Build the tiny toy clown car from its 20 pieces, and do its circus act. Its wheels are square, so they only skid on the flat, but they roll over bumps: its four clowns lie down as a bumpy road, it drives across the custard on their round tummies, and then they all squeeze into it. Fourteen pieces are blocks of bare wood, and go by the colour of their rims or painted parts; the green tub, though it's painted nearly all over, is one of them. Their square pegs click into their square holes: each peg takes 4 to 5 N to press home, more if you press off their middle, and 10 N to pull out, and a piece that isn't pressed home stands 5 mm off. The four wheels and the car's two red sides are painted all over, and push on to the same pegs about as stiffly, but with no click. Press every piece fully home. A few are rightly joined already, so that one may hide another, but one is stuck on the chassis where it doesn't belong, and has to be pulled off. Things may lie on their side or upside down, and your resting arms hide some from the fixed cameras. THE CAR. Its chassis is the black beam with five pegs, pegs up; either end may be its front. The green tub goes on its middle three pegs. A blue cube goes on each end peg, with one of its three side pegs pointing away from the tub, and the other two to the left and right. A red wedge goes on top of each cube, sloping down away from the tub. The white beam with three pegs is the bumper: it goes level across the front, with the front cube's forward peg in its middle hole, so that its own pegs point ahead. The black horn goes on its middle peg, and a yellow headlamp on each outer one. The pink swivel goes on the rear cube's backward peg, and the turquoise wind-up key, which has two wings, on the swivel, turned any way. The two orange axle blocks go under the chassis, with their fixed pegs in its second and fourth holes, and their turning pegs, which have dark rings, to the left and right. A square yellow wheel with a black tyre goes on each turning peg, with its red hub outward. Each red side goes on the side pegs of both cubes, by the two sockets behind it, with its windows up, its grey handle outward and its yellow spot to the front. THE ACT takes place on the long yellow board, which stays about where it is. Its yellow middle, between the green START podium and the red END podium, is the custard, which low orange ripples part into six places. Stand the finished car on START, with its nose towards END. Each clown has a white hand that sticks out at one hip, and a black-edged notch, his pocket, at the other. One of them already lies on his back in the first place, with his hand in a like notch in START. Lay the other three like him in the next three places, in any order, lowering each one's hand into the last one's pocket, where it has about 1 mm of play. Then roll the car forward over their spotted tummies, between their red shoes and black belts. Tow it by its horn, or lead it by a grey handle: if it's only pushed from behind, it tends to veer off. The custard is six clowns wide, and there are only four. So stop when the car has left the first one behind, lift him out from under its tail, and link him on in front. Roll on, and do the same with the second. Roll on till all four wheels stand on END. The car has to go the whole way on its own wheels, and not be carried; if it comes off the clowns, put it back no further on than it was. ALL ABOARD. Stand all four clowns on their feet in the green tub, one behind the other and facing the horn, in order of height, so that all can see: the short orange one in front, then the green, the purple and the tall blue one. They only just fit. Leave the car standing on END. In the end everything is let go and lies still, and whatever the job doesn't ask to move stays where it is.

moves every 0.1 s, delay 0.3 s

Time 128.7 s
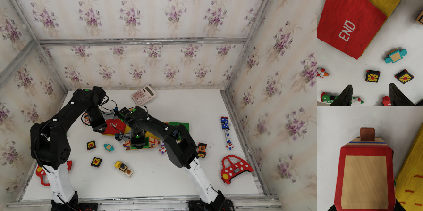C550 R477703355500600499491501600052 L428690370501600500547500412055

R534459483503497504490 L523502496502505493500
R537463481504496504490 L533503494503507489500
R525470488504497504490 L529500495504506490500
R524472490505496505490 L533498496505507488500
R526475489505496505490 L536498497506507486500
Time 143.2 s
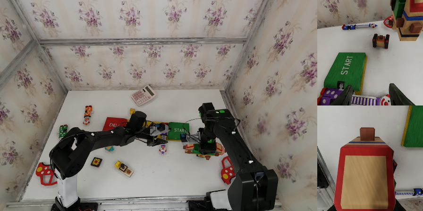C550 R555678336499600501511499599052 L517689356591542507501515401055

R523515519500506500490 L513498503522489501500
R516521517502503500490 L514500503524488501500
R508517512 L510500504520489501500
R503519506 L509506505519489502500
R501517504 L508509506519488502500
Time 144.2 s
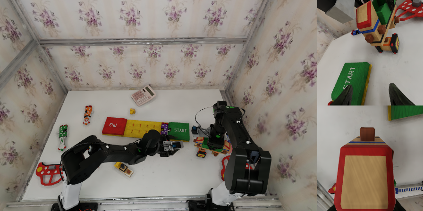C550 R568689346499600499527501596052 L531694350585538536512552416055

R501504500 L500501505510493501500
R500502500 L500501504510494501500
L500501504508494501500
R500501498 L500501503507495501500
R500501498 L500500503507495500500
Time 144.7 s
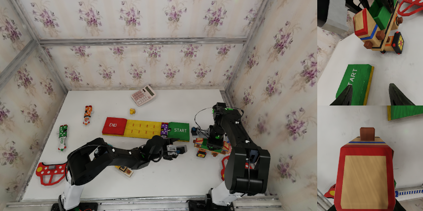C550 R568691346499600500527500596052 L534696350582535545516562423055

R500501498 L500498504506496499500
R500501498 L499497504505496499500
R500501498 L498496504504497499500
R500501498 L498495504504497499500
R500501498 L498496504503498499500
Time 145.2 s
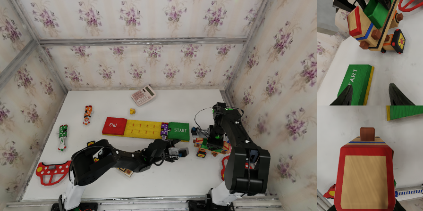C550 R568691346499600500527500596052 L535698349581534548516565426055

R500501498 L498496503503498499500
R500501498 L498497503502498499500
L498497503502498500500
L497498503502497500500
L497498503502497500500
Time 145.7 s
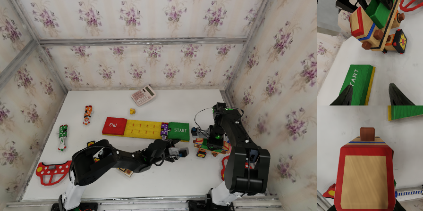C550 R568692346499600500525500597052 L535697350581533549517566427055

L497497503502498500500
L498498503
L498497502
L498498503502498500500
L497498503502497500500
L497498503502497500500
L497497503502498500500
L498498502
L498498502
L498498503502498500500
L498498503502498500500
L498498503502498500500
L497498503502498500500
L497498503502498500500
L498498502
R498501501502499500490 L498498502
R497502502504499500490 L498498502
R498502503505499500490 L498497502
R498498506506499499490 L498498502
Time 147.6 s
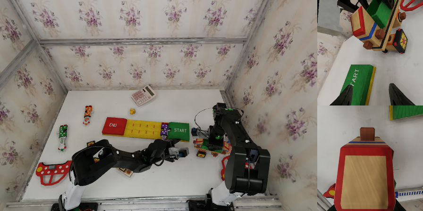C550 R569692346499600499525501597052 L535697350581533549517567428055

R499495508506499499490 L498498502
R499495508506499499490 L498498502
R500495508506499499490 L498498502
R499495508506499499490 L498498502
R499495508506499499490 L498498502
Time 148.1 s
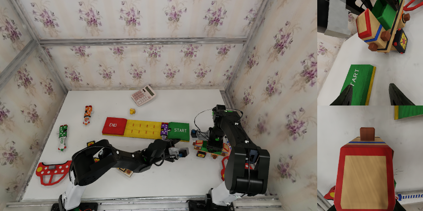C550 R568694344499600498525502597052 L535697350581533549517567428055

R499495508505499499490 L499498501
R500495508505499499490
R500495508505499499490
R500495508505499499490
R499494508505499499490
R499495508505499499490
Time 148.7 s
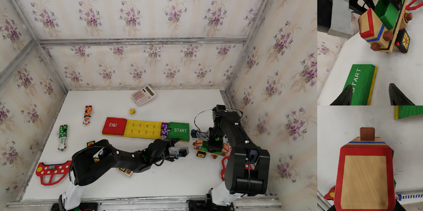C550 R568694344499600498525502597052 L535696351580532550518568429055

R500495508505499499490
R500495507505499499490
R500495507505499499490
R500495505504499499490
R499495504504499499490
R499495504504499499490
R499495504504499499490
R499495503503499499490
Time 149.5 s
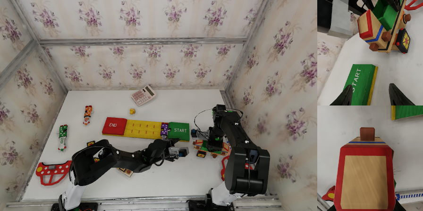C550 R568694345499600500525500597052 L534697351580532551518568429055

R499495503503499499490
R499495503503499500490
R499495503503499499490
R499495503503499499490
R499494503503499499490
R498494503504499499490
R498494503504499499490
R498494503504499499490
R498494503503499499490
R499495503503499499490
R499496503
R500496503
R500496503
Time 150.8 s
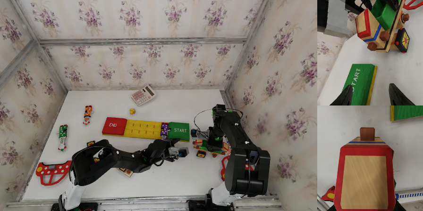C550 R568693346499600501525499597052 L534697351580532550518568429055

R500496503
R500496503
R500496503
R500497503
R500497502
R501498502
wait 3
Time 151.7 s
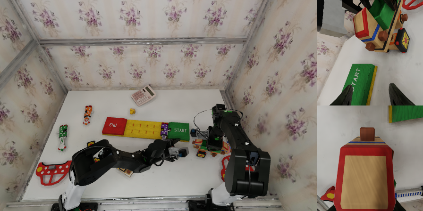C550 R568693346500600503524498597052 L534697351580532550518568429055

hold
hold
hold
hold
hold
hold
hold
R501499501
R502499501501501500490
R502499501
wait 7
R502501500
R502501500
R502504499498501500490
R501507498497501500490
R501509498495501500490
R500512497494500501490
R500515497493500501490
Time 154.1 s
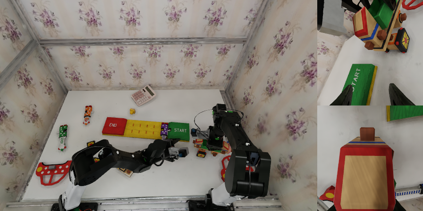C550 R568692346500600504525496597052 L534697351580532550518568429055

R500516496492500501490
R500516496492501501490
R500517496492501501490
R500517495492500501490
R500517495493500501490
R501520491492500500490
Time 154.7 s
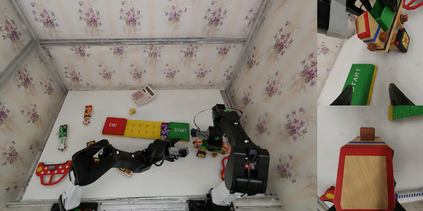C550 R568694346500600501525500597052 L534697351580532550518568429055

R502522489492500499490
R502524486491500499490
R502524486491500499490
R502526484491500499490
R502528482490500498490
R503530480489500497490
R503531479488500497490
R503530480488499497490
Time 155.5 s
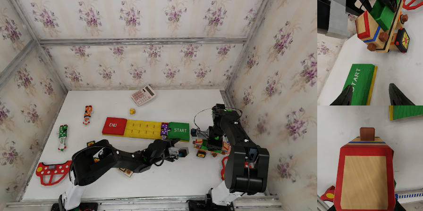C550 R568694346500600500525500597052 L534697351580532550518568429055

R503530480487499497490
R503530480487500498490
R503531480487500498490
R503530480487500498490
R503530480487499498490
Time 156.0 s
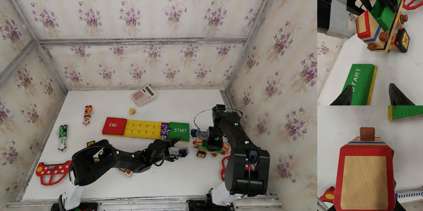C550 R568694346500600502525498597052 L534697351580532551518568429055

R503530480487499498490
R503530480487499498490
R502523484490500498490 L498500502500499500500
R501517488492499498490 L496500504
R500515490493499499490 L496500505
R501511492495500499490 L497501503
R501508495497500499490 L498501503
R501505497 L498501503
R501503498499500499490 L498501503
R501500500500500500490 L498501503
L498501503
R501497500 L498501503
R501495500 L498501503
R501494500 L498500502
R501495499
R501498497
R500499496
R500500496
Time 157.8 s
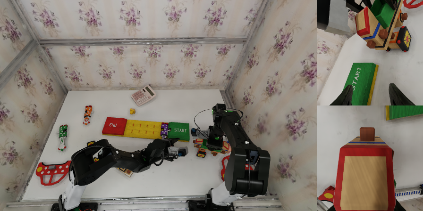C550 R569693347501600504525496597052 L533697351580532551518568429055

R500500496
R500500496
R500500496
R500500496
R500500497
R500500498
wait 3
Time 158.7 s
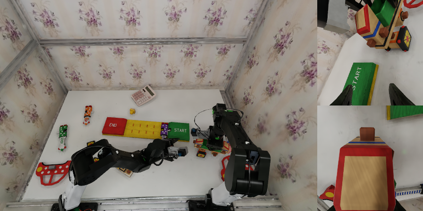C550 R569692347501600502525497597052 L533697351580532551518568429055

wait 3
R498500500
R496500500500498500490
R496503500499498500490
R497506499497499500490
R498509499496499500490
R497512499495499501490
R497514498494499501490
R497515498493499501490
R497515498494499501490
R497517497493499501490
R497517497493499501490
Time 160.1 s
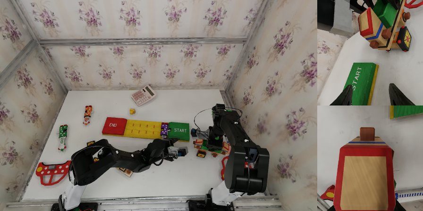C550 R569694346500600500525500597052 L533697351580532551519568429055

R498517496494499500490
R499520494494499500490
R499522491494499499490
R500524490494499498490
R501526487493499498490
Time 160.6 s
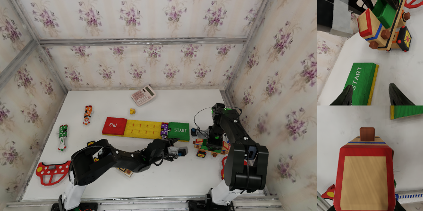C550 R569694347500600497525503597052 L533697351580532551518568429055

R501528485492499498490
R501530483491499498490
R501530483491499498490
R501530483490499498490
R501530483490499498490
R501530483490499498490
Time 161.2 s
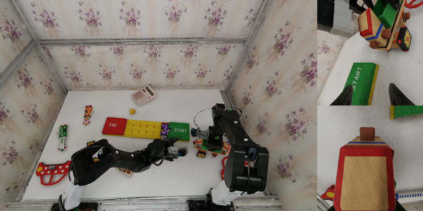C550 R569694346500600499525501597052 L533697351580532551518568429055

R501530483489499498490
R501530483489499498490
R501530483489499498490
R501530484489499498490
R501530483489499498490
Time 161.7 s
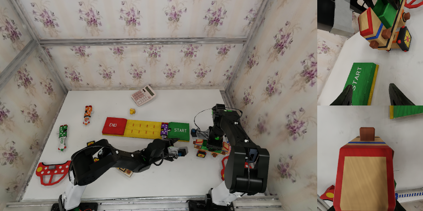C550 R569694346501600500525500597052 L533697351580532551518568429055

R500523487491499498490 L502501498
R500517490494499499490 L503501495
R499515492494499499490 L503501495
R500511495496499499490 L502501497
R500507497498500499490 L502501498
R500505498
R500502500499500499490
R501500501500500500490
R500497501
R500495500
R499495500
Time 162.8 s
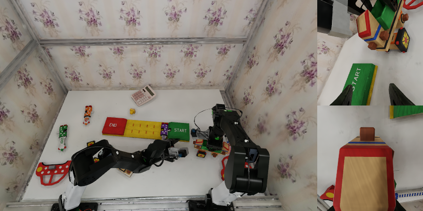C550 R569694346501600500525500597052 L534697350580532551518568429055

R499497498
R499499498
R499501498
R499501499
hold
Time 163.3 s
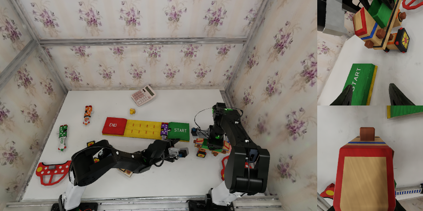C550 R569692347501600500525499597052 L534697350580532551518568429055

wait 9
R497500500500499500490
R495500501500498500490
R496503500499498500490
R496506500497499500490
R498509499496499500490
R498512498495499500490
R499513498494500501490
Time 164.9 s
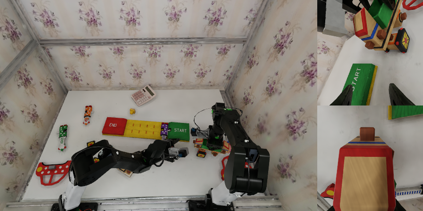C550 R569692347501600500524499597052 L534696350580532551519568429055

R499513498494500501490
R499514498494500501490
R499516498493500500490
R499512498495500500490
R499510498496500500490
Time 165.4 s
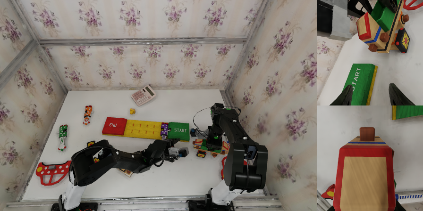C550 R568695346501600495524505597052 L534696350580532551519568429055

R500512496496499499490
R501515494496499499490
R502517492495500498490
R503519490495500498490
R503521489495500497490
R503523487494499497490
R504522487494500497490
R503521487493500497490
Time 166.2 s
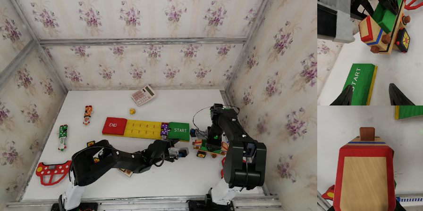C550 R568696346500600495524505597052 L534697350580532551519568429055

R503521487493500497490
R503521487493499497490
R503521487493499497490
R503521487492499497490
R503520487492500497490
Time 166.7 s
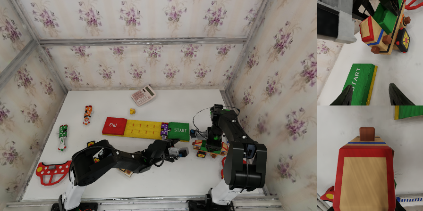C550 R568696346501600496524504597052 L534697350580532551519568429055

R503520487492500497490
R503520487492500497490
R503516490494499498490
R502512493496500499490
R502507496498500499490
R501503499499501500490
R501503499
R501504498
R503509493497500498490
R504514487495500497490
R506519481493500496490
R506524476491500496490
R506522477491500496490
R506522478490500497490
R506522478489500497490
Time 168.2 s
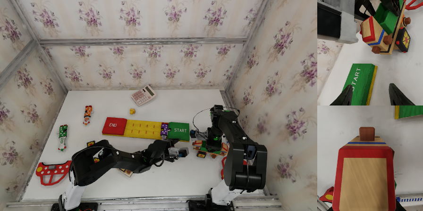C550 R568697346501600497524502597052 L534697350580532551519568429055

R503520481487500495490
R501519485486499493490
R502519485486500493490
R503519484486500494490
R506521486487501498490
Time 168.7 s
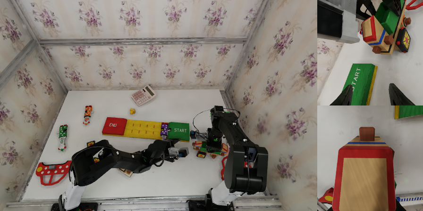C550 R568697346502600499524501597052 L534697350580532551519568429055

R508521489486501500490
R508521490487501500490
R507522488488501500490
R507522487490501499490
R508523485491501499490
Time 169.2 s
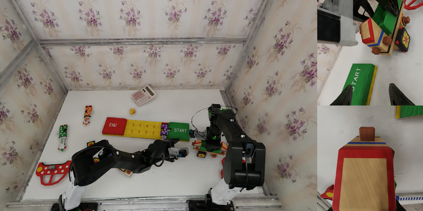C550 R568696347504600494523505597052 L534697350580532551519568429055

R509524482492501501490
R509524481493501501490
R509524481493500500490
R508523482491500498490
R505522482490500495490
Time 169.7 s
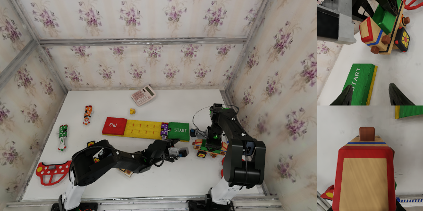C550 R569696347500600494523506597052 L534697350580532551519568429055

R503521482490499493490
R503521482490499493490
R505521482490500494490
R505521482490500495490
R505521482490500496490
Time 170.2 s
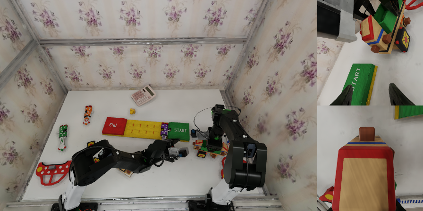C550 R569696346499600495523505597052 L534697350580532551519568429055

R505521482490500496490
R505521482490501496490
R505521482490501496490
R505521482490500496490
R505521482490500496490
R505521482490501496490
R504517485492500496490 L487497508500499503511
R503513488493500497490 L475494517501498506511
R502510490495500498490 L467492520501497509506
R502507493496500499490 L457487521501496511500
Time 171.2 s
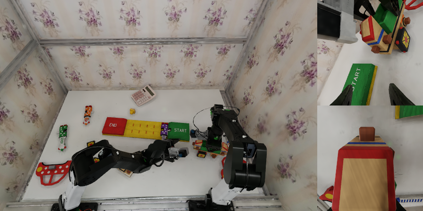C550 R569696346501600495523504597052 L534697350580532551519568429057

R501503495497500499490 L455484515501498512500
R501500497499500500490 L454487510500499513500
R500492497 L452493507499500514500
R499484497 L450499505498500515500
R498477497 L448501502497500515500
